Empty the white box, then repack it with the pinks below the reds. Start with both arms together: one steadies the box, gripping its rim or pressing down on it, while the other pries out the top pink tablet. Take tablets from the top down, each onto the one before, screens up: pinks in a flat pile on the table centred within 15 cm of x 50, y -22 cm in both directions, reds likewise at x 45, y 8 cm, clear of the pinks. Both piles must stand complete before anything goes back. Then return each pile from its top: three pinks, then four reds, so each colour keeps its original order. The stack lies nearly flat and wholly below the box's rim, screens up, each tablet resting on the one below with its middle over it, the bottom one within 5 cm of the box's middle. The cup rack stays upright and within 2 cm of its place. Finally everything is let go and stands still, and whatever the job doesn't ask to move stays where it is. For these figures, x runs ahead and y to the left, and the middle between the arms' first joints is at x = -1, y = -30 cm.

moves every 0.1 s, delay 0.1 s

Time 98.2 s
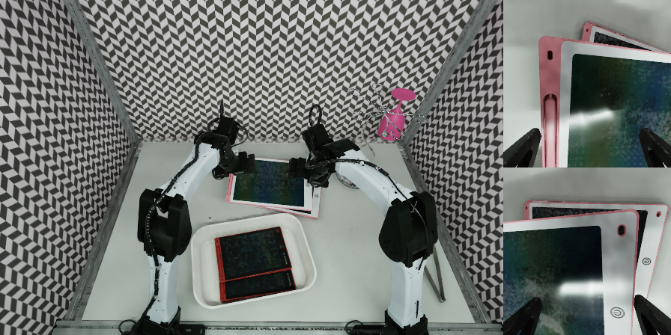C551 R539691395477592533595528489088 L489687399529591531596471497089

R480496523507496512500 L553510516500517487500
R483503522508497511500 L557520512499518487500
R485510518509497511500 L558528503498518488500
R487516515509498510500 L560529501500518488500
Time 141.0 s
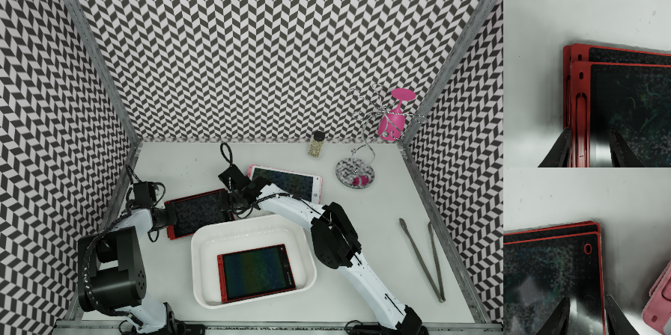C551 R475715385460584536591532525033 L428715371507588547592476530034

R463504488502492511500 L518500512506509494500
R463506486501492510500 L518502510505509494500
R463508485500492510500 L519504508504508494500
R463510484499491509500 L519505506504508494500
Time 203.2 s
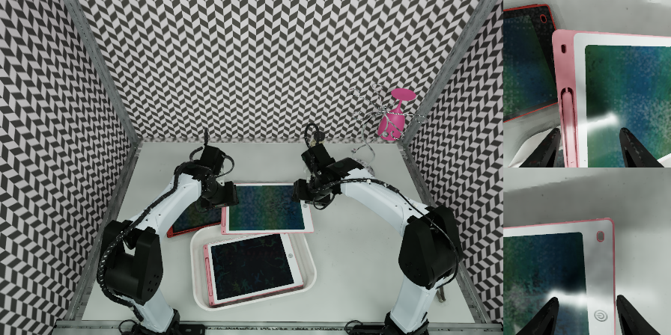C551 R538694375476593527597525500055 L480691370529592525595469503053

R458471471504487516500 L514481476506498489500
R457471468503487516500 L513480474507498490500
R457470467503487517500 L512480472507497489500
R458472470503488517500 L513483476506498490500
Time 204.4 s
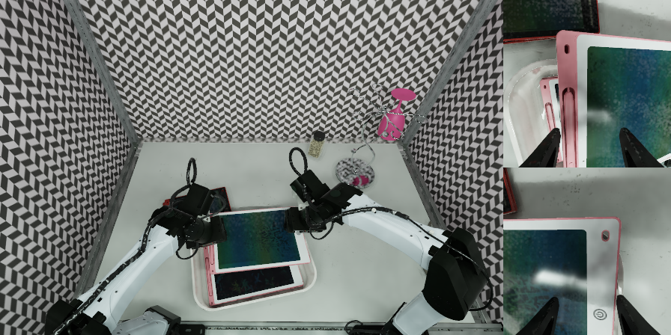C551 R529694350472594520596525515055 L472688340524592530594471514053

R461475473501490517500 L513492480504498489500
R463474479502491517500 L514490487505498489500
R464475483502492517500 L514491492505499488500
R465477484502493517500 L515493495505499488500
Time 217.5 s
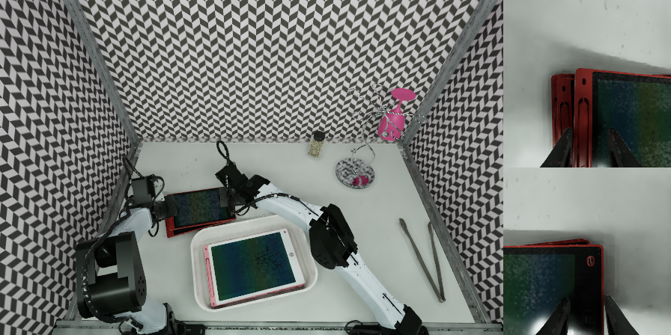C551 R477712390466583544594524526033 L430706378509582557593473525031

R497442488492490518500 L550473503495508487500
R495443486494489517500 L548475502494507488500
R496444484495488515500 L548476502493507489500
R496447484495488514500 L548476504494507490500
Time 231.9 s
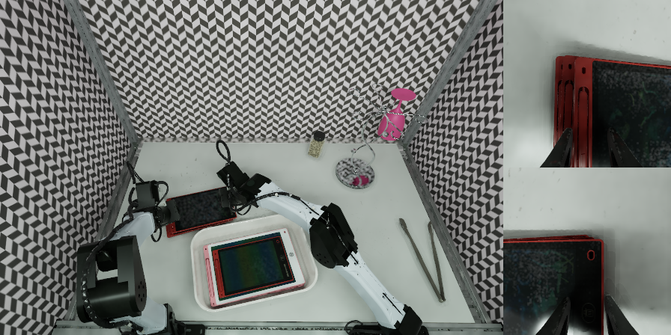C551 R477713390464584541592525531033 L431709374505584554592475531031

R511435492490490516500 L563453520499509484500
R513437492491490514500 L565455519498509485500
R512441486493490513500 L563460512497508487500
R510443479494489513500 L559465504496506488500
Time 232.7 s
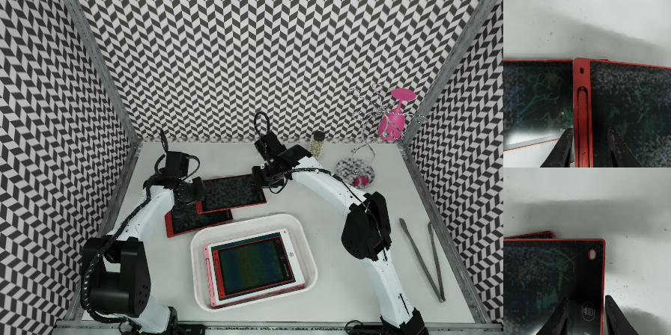C551 R503694390465589530593529523033 L456691378517587547592469523031

R479473451501491515500 L527484463502503492500
R478476453502492515500 L526486465502502492500
R480476454502494515500 L528487466502503492500
R482477457502495514500 L528489468502503492500
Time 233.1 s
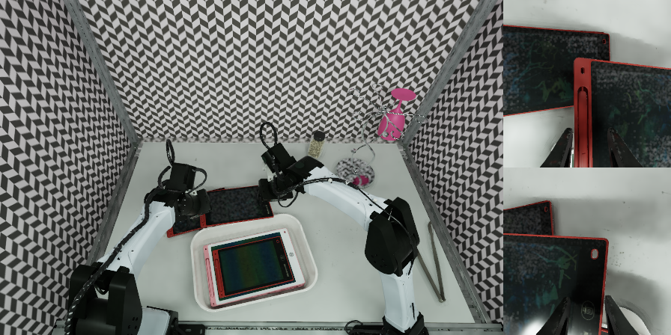C551 R508693376465590527592529525033 L461690365517587545593470523031

R482476456503496514500 L529488467503503491500
R483475457503496514500 L529487467503502491500
R483477459503496514500 L529488469503502491500
R484477458503496514500 L529487468502502490500
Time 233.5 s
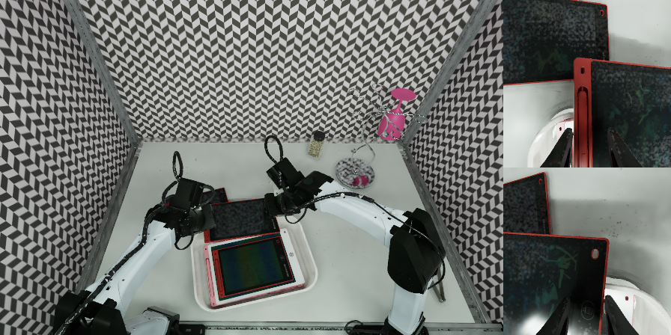C551 R513693364466590527593527525033 L465690353517588544593471521031

R484479457503497514500 L530488467502502490500
R483481459502497514500 L529489470502502490500
R483484459502497514500 L530491469502501490500
R484488459501497514500 L531493469502500489500
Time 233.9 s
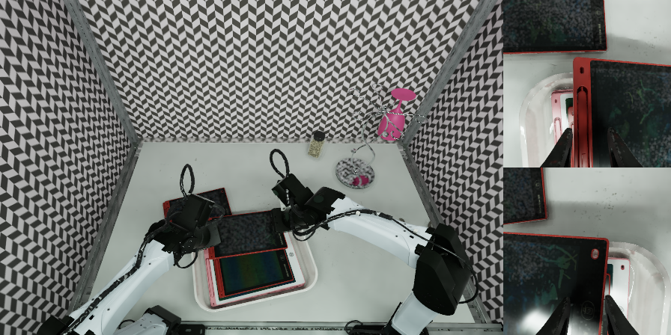C551 R517692352468590529594525524033 L469690341517588543594472519031

R481488466501497514500 L528493476502500489500
R478498471502497514500 L527502483502499489500
R476508476502498513500 L526511489503498490500
R475507482502498513500 L525508495503498490500
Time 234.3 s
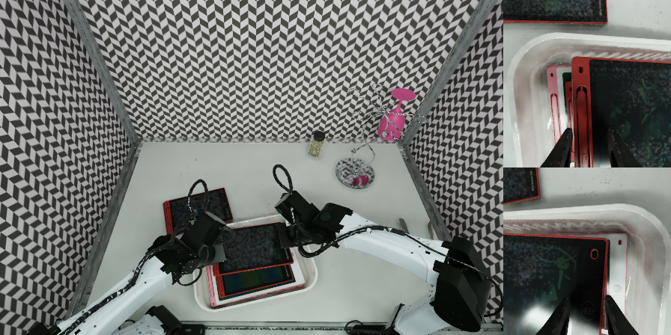C551 R520696342471591529594523524033 L473694331516590541595475518031

R473507490502498513500 L524506504505497489500
R471506499504499513500 L524502514508496488500
R472510499503498512500 L525506515508498489500
R472511497502498512500 L525504514507499489500
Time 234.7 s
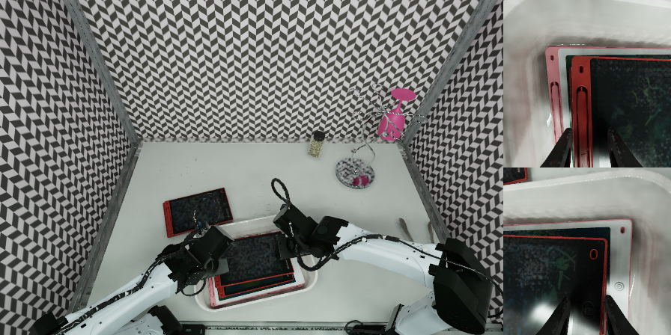C551 R521702338472591531595521524033 L473702327512592538596479520031

R472510498501498512500 L525499516508499488500
R473506498501498512500 L526495516508499488500
R473504497501497511500 L526493516508499488500
R473503496501497511500 L526492516508499487500
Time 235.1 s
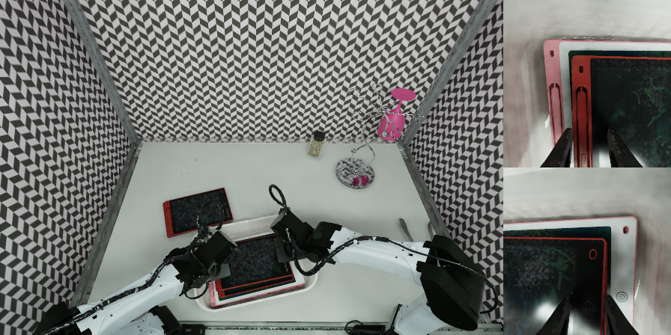C551 R520708339474591532595519524033 L473708327509592538596482520031

R473503495500497511500 L526492516508499487500
R473501495500497512500 L526489516508500486500
R473501494499497512500 L527490515507500487500
R473501494499497512500 L527490514507500487500
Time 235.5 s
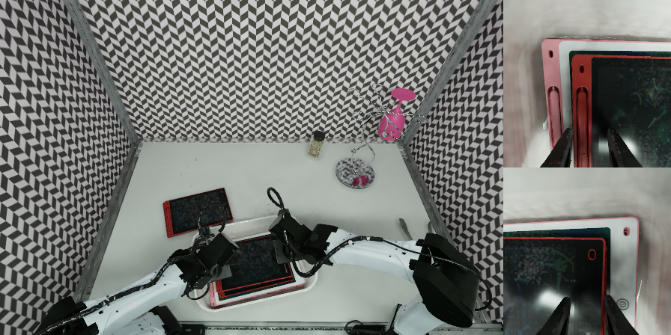C551 R520710339475591534596517524033 L473710327508592539596483521031

R473500493499496512500 L527489514507500487500
R473498493499496513500 L527487514507500486500
R473495492499496513500 L527485514507500486500
R473495492499496513500 L527485514506500486500
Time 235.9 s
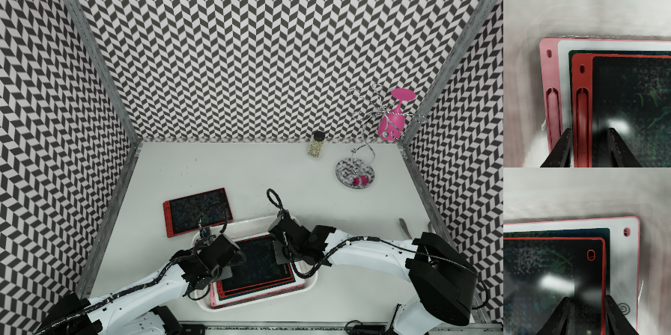C551 R520712340476591534596516523033 L473712327507592539596484521031

R473495492498496513500 L527484514506500486500
R473495492498496513500 L527484514507500485500
R473494492498496513500 L527484514507500485500
R473494492498496513500 L527484514507500485500
R477495493498496512500 L523485512506500487500
R481496493498497510500 L519486511506500488500
R491499495498498507500 L510489508504499491500
R501501496498499505500 L500492504503498494500
R510497497498500502500 L492490500502498497500
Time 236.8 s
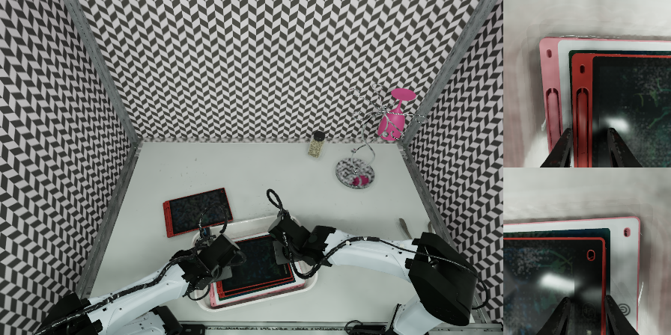C551 R520712340476591535596516524033 L473712327507592539596483521031

R519493498498501499500 L484488496500498501500
R519477498498501498500 L482478494499499503500
R520466496498501497500 L481469493497499505500
R509456501 L483457500499499503500
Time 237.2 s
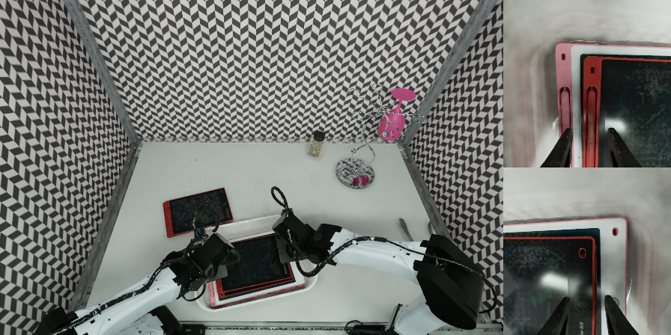C551 R523708340476591534596516523033 L470708327508591540596482522031

R500452506500500500500 L482452506
R491464514500500501500 L473464512501499502500
R487478519500501501500 L468475517501500502500
R490493516 L473486513
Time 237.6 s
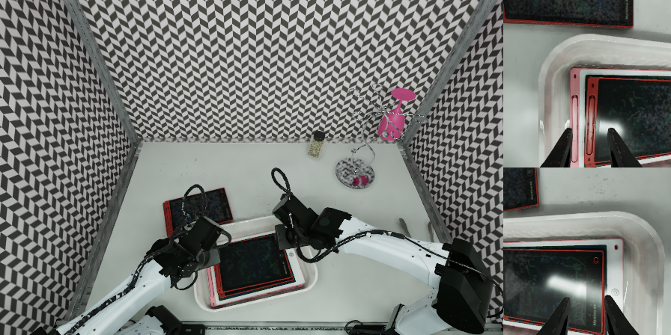C551 R519692345473589537595519523033 L464695332506590543595482526031

R486504519499501499500 L477490517502504500500
R482506522500500500500 L479491522504505499500
R476504528502500502500 L476493529506504498500
R472502532503501504500 L476492533508504498500
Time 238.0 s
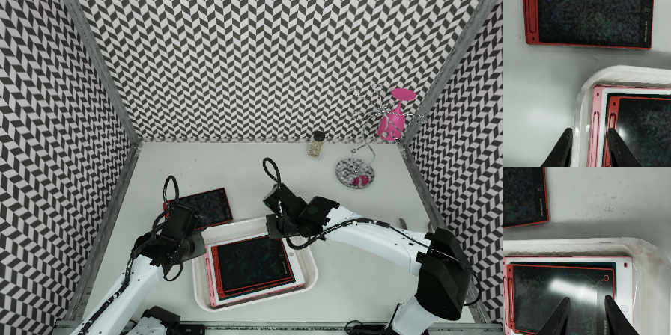C551 R513692351473589538596519523033 L454694337502590543594484529031

R469500534504501505500 L478492536509505498500
R469499535505501506500 L478491537510505497500
R468499535505501506500 L478490539510505497500
R469499535505501506500 L477488541512505498500
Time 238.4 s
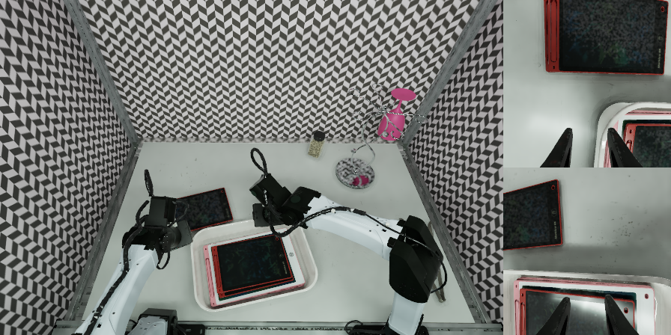C551 R503692361470586541595522523033 L444696346502589545594482530031

R469499536505501506500 L477485542513505498500
R470500536505502505500 L476483543514504498500
R470500536505502505500 L474482544514503498500
R470501535505502505500 L474482544513503498500
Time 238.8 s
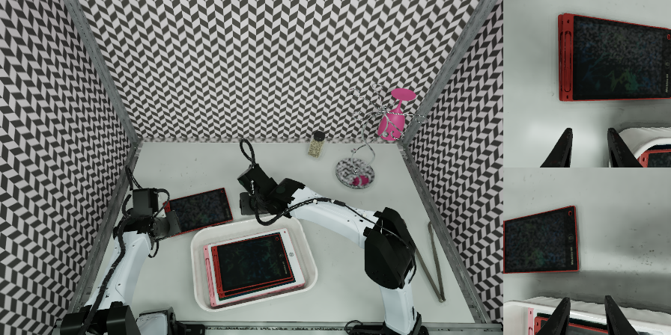C551 R493692372466583545594526523033 L435697355504587549593479530031

R472506535504502504500 L474487544512503499500
R473512535504502502500 L474492543512503501500
R480514528503501501500 L481493535511503501500
R487526520502501497500 L485502529509503503500
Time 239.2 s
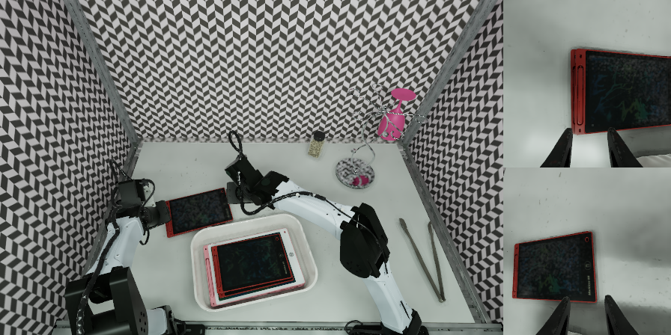C551 R482693382463578550593529523033 L426699365504585553593477529031

R492534514501501494500 L488507526507503504500
R494533512500501493500 L490509523506502504500
R498534508500500493500 L492512516504501505500
R502530504499500493500 L494511511504500505500
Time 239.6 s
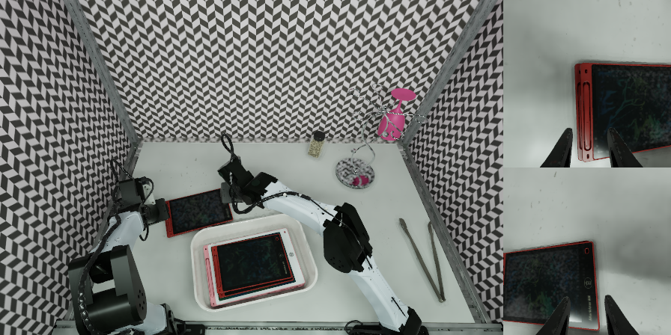C551 R478701387466579551594525523033 L423704371503583555594479526031

R502526501500500493500 L496512507502500505500
R501523501500500494500 L496512505501500504500
R500522499499499495500 L497510505501500504500
R500518498499499496500 L498506504502500503500
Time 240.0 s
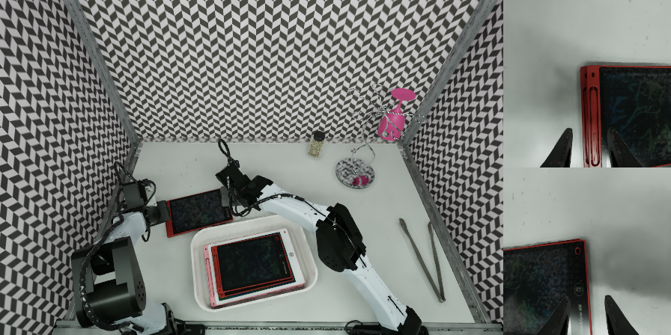C551 R479708388471581552595520523033 L422709372500584555595483526031

R500516499499499496500 L498506504502500503500
R500515499500500497500 L499505504501500503500
R500516498499500497500 L499506504
R500518497499500496500 L499507503
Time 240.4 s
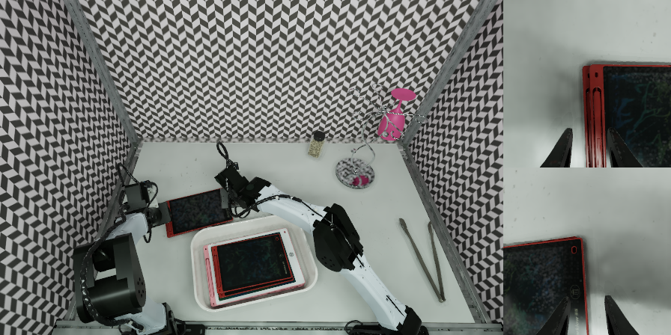C551 R479710388473581551596517523033 L422711372498584554595485526031

R500518498499499497500 L499505502
R500516498499499497500 L499502502
R500511498 L499499503
R500509498 L499499503
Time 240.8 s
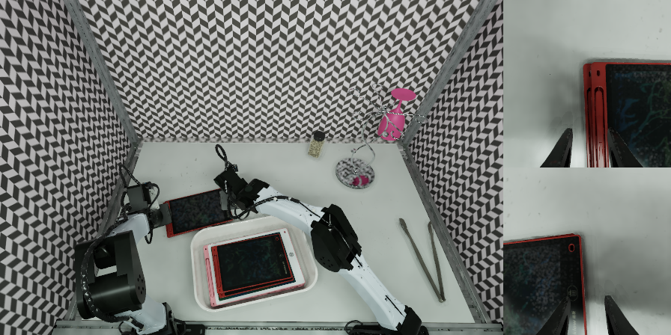C551 R479712388474582551596516523033 L422713372498584554595486526031

R500509498 L499499503
R500509498 L499499502
R500509498
R500509498
R500509498
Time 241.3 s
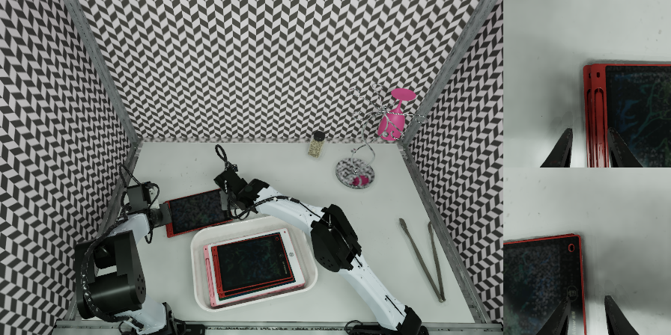C551 R479713388474582551596515524033 L422713372498584554596486526031

R500507499
R500505499
R500502500
hold
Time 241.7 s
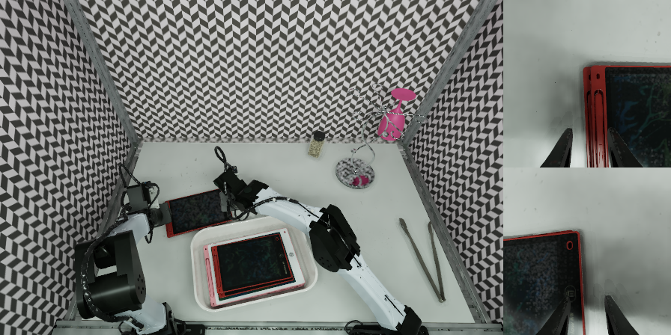C551 R479714388475582551596515524033 L421712373497583555596486526031

hold
hold
R499503500 L501502500
R499505500 L501503499
R498509500500499500500 L502506498500499501500
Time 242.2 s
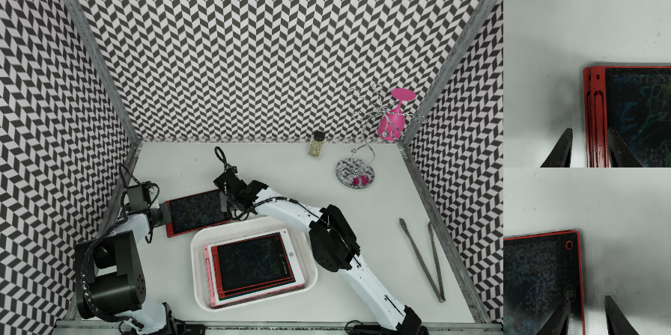C551 R479715388475583550596514524033 L421713373497583555596486526031

R497511500 L502509498
R495515501501498499500 L503511498500497500500
R495520500501497499500 L503512498500496500500
R494522499500496498500 L504511499501496500500
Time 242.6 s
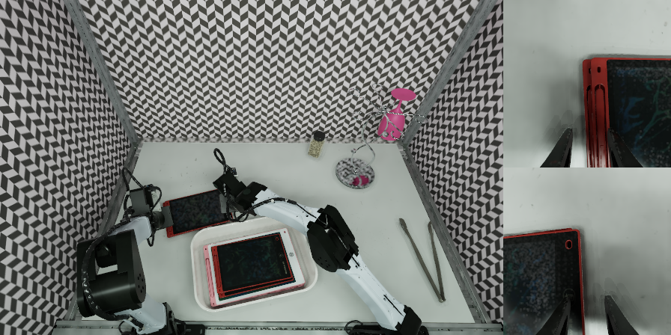C551 R478717388475582551596514525033 L422716371496584554596487526031

R495523498500496498500 L504510500501495499500
R495524496498497497500 L506508501501496499500
R494525493497497497500 L508508499499496498500
R492524490496497497500 L512508499498498498500
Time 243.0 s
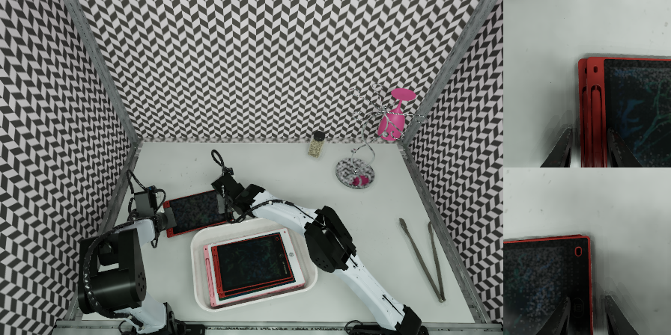C551 R475718390472580554595515528033 L424717373495582557595487527031

R492523487495497496500 L515508499497498497500
R488521483494496498500 L517507499497500496500
R485519480493495499500 L521506500498501494500
R479516474493493503500 L526505500498504491500
